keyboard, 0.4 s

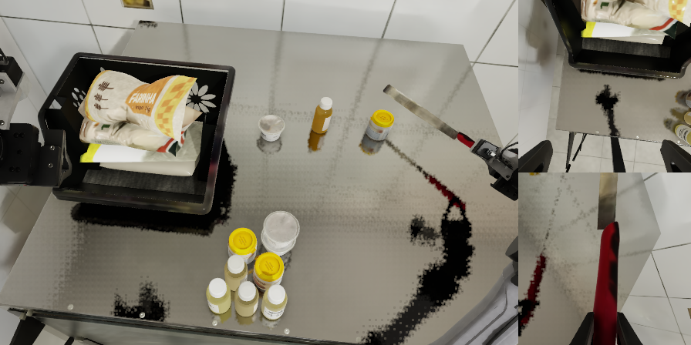R 554 611 489, -2 53 85, 48 -74 48, 19. L -285 394 280, -2 90 44, 100 1 2, 92. Camera 702, 4 81 58, 100 -5 0

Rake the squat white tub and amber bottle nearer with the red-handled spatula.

R> a3 f8 s20 k6 e14 j19 x19
